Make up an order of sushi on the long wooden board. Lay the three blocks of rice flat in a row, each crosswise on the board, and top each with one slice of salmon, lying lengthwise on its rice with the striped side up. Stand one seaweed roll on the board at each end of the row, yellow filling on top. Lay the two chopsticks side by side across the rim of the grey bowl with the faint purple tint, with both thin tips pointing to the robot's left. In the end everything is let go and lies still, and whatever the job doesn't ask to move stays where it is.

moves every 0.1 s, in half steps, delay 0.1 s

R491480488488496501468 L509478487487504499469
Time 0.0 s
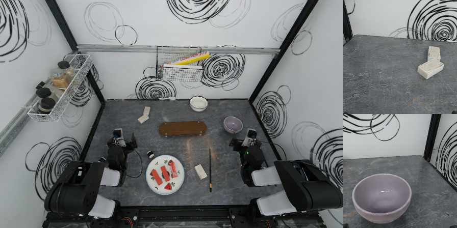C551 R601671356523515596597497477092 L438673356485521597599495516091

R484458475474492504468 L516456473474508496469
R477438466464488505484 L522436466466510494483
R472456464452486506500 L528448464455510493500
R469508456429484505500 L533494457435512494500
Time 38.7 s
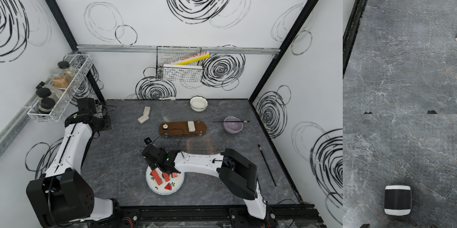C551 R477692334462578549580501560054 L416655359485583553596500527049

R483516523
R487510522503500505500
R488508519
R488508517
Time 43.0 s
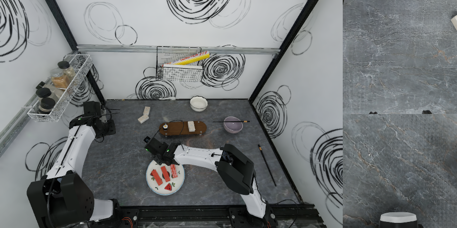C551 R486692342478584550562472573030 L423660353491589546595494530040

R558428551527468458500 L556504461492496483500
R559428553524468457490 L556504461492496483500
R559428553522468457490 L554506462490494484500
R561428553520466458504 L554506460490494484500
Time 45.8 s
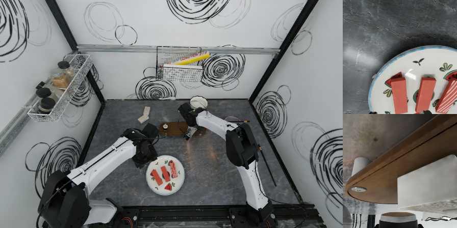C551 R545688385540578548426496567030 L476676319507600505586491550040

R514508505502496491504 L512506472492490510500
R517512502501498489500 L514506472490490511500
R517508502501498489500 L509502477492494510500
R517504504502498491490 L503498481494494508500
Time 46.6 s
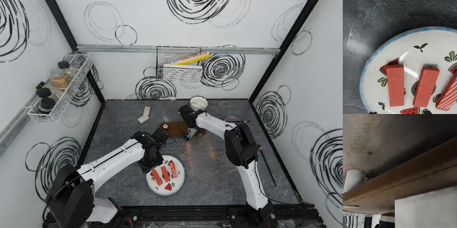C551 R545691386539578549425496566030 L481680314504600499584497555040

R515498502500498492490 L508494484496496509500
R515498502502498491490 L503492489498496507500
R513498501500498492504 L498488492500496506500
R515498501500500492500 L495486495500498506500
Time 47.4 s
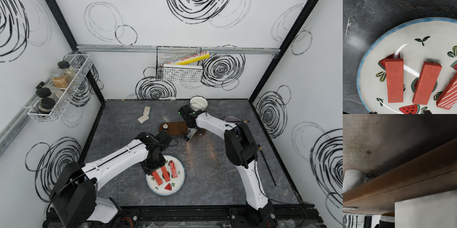C551 R545691386540577549425497566030 L483680312502600497583500556040

R508498498 L495494497
R504498499 L497498497
R501500498498500499490 L498500499
hold
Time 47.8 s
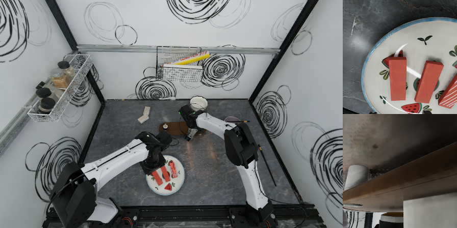C551 R547691386542576550425499566030 L482679312500600497583502556040

R500500498498500500504
hold
hold
R497498503500500502490
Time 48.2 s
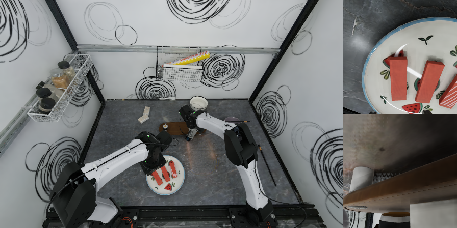C551 R547691386543576549425500566030 L482679312500600497583502556040

R497498503
R497498503500500502504
R497498503
R497498503
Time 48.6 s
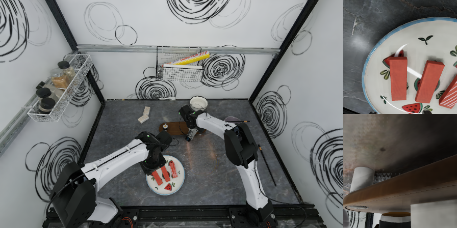C551 R547691386543576549425500566030 L482679312500600497583502556040

R498498500500500502490
hold
R498498500500500502504
R498498500500500502514
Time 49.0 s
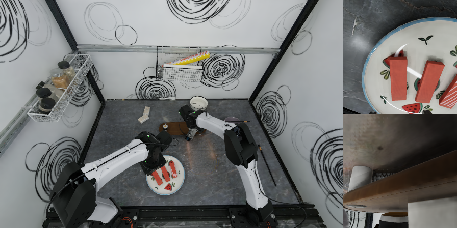C551 R547691386543576549425500566030 L482679312500600497583502556040

R496498501500498502513
R496498501500498502508
hold
R495482497
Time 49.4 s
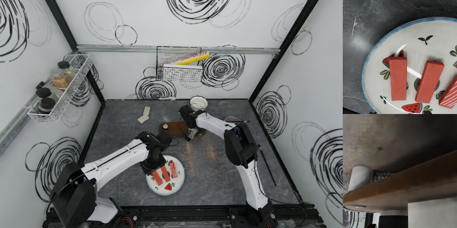C551 R547691386543576549425500566042 L482679312500600497583502556040

R492464494
R495442487505502505500
R496422483508506506500
R519424468520514514488
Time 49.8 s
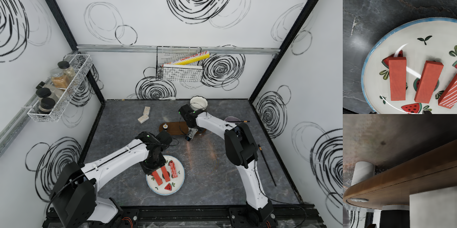C551 R547690385543576548425501566042 L482679312500600497583501556040

R544428460532522519488
R563446454540528521493
R567460465547532521500
R567470479549536525500
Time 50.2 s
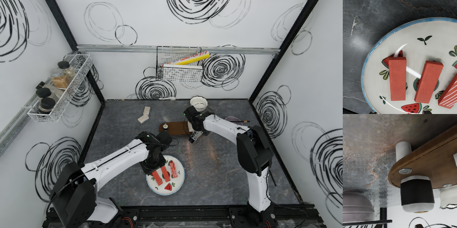C551 R554683377542575551431491572030 L482679312500600497583501556040

R566474484552538526500
R557470488551538531500
R549466490550536535500
R546466493547536540500
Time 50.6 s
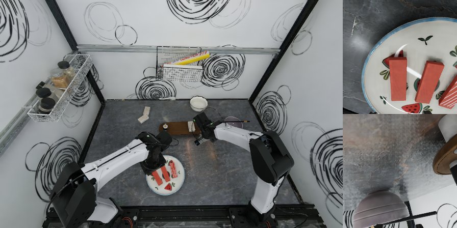C551 R566684371544571555446473579030 L482679312500600497583502556040

R547470490545536540500
R547474488544536543500
R546480485540536544500
R545482483538536544500
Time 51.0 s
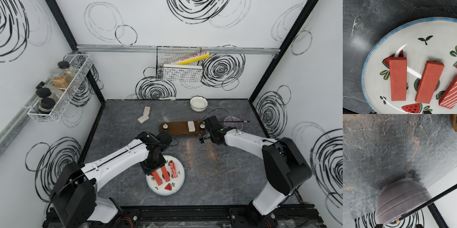C551 R576682367544569558466453581030 L482679312500600497583502556040

R547482480538536546500
R548484478536536547500
R548486478534536545500
R549486480532536546500
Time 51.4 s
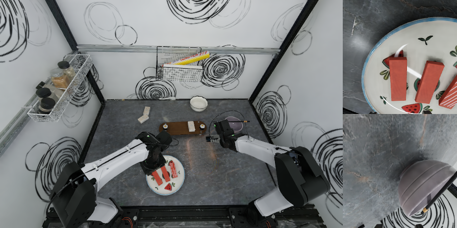C551 R586682362543569558491439579030 L482679312500600497583502556040

R548488478530536546500
R551490475526538545500
R551490473524538546500
R549492473519538545500
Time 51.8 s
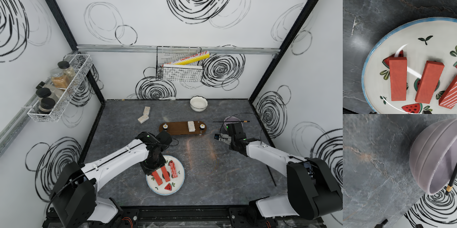C551 R597682357542571556518433572030 L482679312500600497583502556040

R548496468514538546500
R545500466509536545500
R544504462505536544500
R540504461502536543500
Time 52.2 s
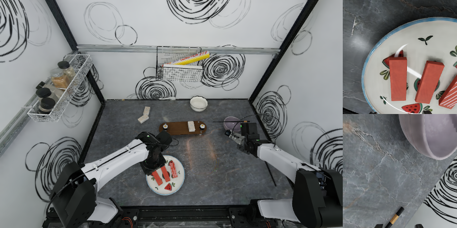C551 R608681352539577551546436562030 L482679312500600497583502556040

R538504464502536543500
R535498469502536543500
R535488475502538543500
R532484480502536541500
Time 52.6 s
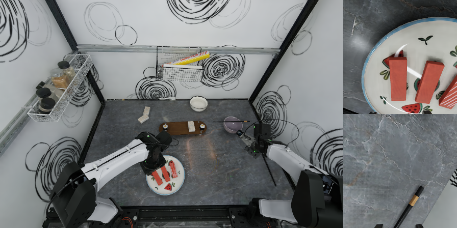C551 R618684344534585540569449552030 L482679312500600497583502556040

R532488478500536541500
R528498472496536542500
R525504469494536543500
R523502469494536541500
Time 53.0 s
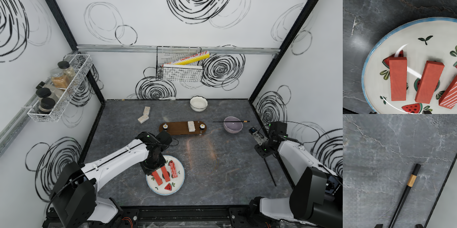C551 R627682340526591532586463536030 L482679312500600497583502556040

R522498472493536539500
R508498484497526530500
R504496483497524528500
R502496483497522528500
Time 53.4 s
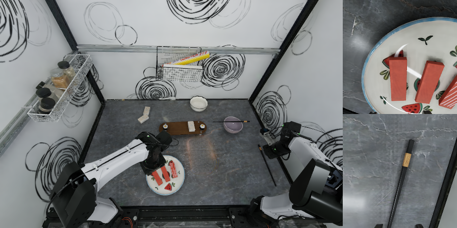C551 R633683335516596524595479521030 L482679312500600497583502556040

R508494484496524526500
R504496491499518519500
R498496492500514516500
R496496493500514516500
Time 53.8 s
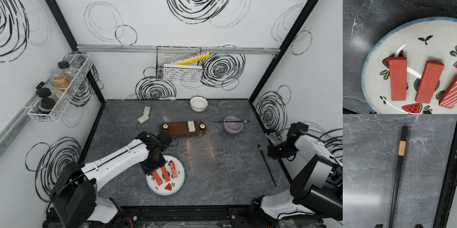C551 R636683332509598519599489511030 L482679312500600497583502556040

R502492491500516516500
R504492493500516516500
R502494491500516516500
R499494494501514514500
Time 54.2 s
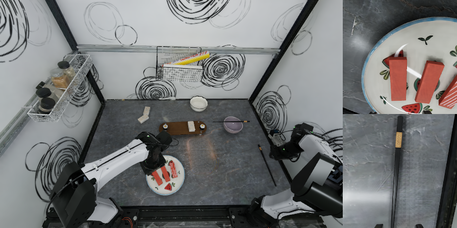C551 R637683330504599516600495504030 L482679312500600497583502556040

R493496498502510510500
R493494504502506508500
R491494506503504505500
R494494508503502505500
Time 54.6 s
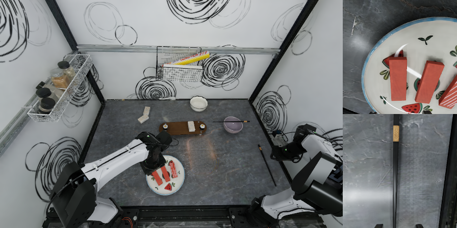C551 R638683329502599515600498500030 L482679312500600497583502556040

R493496506505502505500
R493496506505502503500
R495496505
R497496505
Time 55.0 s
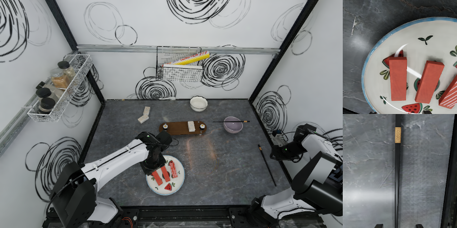C551 R637682329500599516600500500030 L482679312500600497583502556040

R499496504
R499496502
R500496502
hold
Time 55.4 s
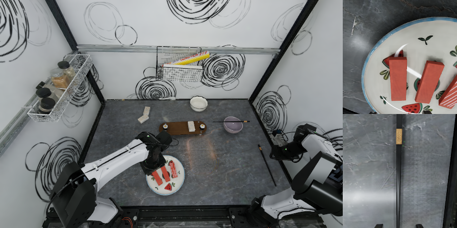C551 R637682329500599516600501499030 L482679312500600497583502556040

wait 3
R500522506
R498550509
R496570507
R495576505
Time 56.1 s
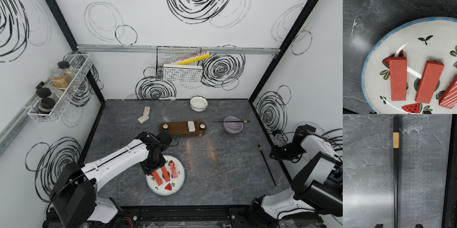C551 R637684330501598518600499498030 L482679312500600497583502556040

R498570509
R500550508
R500542506
R499540502
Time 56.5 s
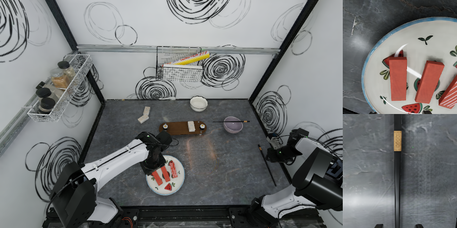C551 R637692331501598518600500498030 L482679312500600497583502556040

R496544499
R493546496495500503500
R493540496495500503500
R493538496495500503500
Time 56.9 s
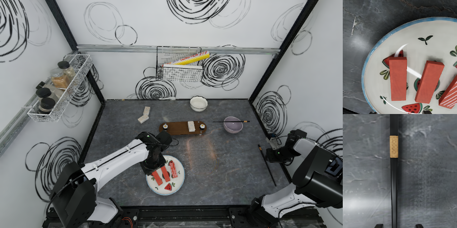C551 R638695332501598519600499498030 L482679312500600497583502556040

R493538496495500503500
R490540494493498504500
R490536492493498504500
R490530492493498504500
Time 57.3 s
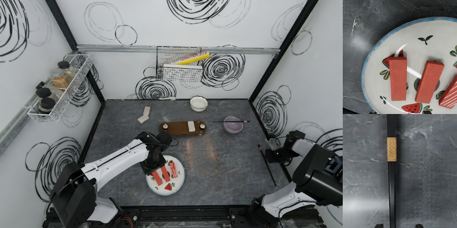C551 R638698332502598519600499498030 L482679312500600497583502556040

R489524490495500503500
R489524490493500504500
R489524488493500504500
R489522490493498504500
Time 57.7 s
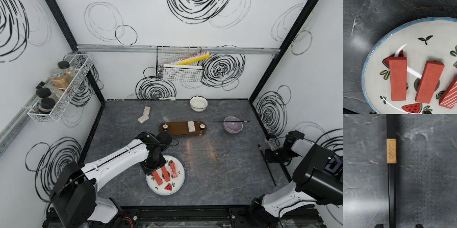C551 R638698333502598520600499498030 L482679312500600497583502556040

R489520490493498504500
R494512493
R499506494
hold
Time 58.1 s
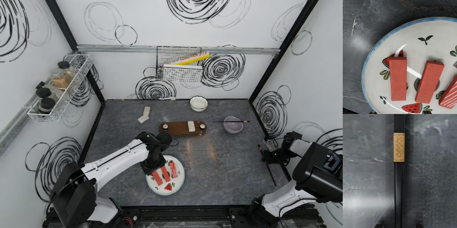C551 R637701332500599517600501498030 L482679312500600497583502556040

hold
R501502498500500500470 L502500500
R501502498500500500470 L502500500500498498500
R501502498500500500489
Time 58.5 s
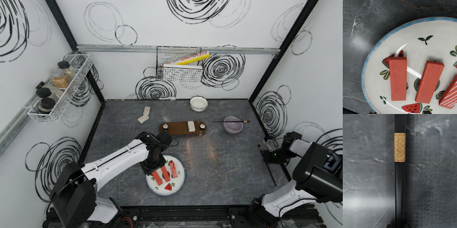C551 R637701332500598517600501498008 L482679312500600497583502556040

R501502498
R501502498
R501502496
R501484496
R500466494
R501442496498506500496
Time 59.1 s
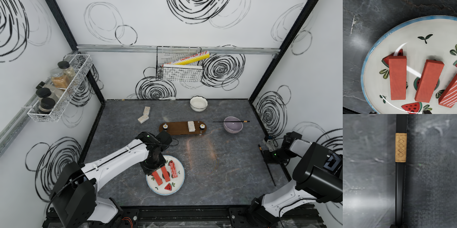C551 R637701332499599517600501498005 L482679312501600497583501556040

R500418498498510500496
R494410518498526500496
R483416531496540501496
R468434539493550504496
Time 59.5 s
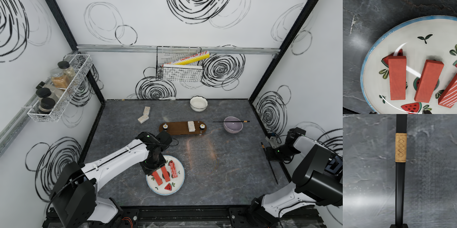C551 R636692333499599516600502492005 L482679312501600497583501556040

R463444540491558504496
R465454542491564504496
R467462543489566505496
R467466543488568503496
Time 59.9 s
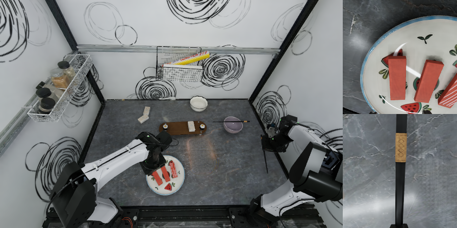C551 R629685342500599514595504470005 L482679312501600497582501557040

R468466545490568502496
R468466545492568500496
R470466545493568498496
R470468545493568496496
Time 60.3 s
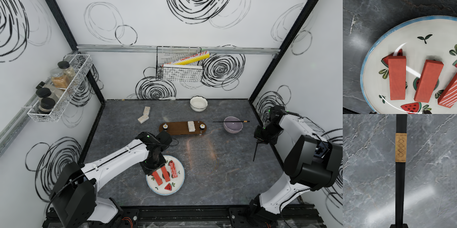C551 R623681351501600510583504444005 L482679312501600497582501557040

R470468545495568495496
R470470547494568493496
R472470544494568493496
R472470546496568491496 L498514500
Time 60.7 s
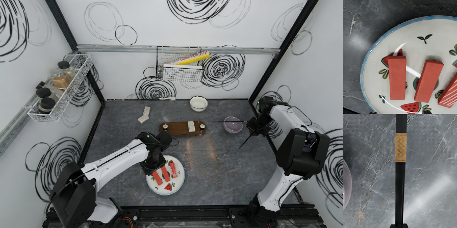C551 R616678361504600507564503423005 L482679312501600497582501557040

R471472542496568491496 L496528501
R471476542498566490496 L496540501
R473478540497566488496 L500542506
R475484539497566488496 L502544510
